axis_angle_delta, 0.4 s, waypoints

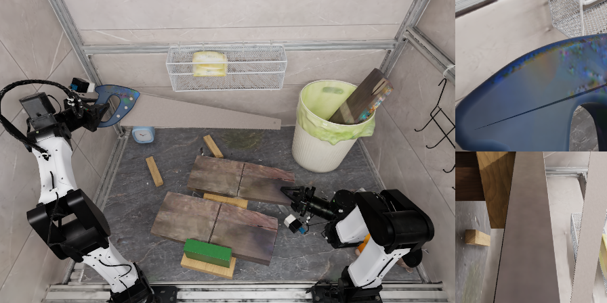R 294 -142 150, 49 87 0, 1 0 100, 19. L 477 440 383, 89 -38 -24, -43 -87 -24, 27. Camera -134 34 876, 64 1 -77, 0 -100 -2

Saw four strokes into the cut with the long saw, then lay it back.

right position: 0.0 0.0 0.0; gripper: 0.0
left position: -2.9 -8.2 14.2; rotation: 0.27 -0.65 -0.71 42.3; gripper: 0.0
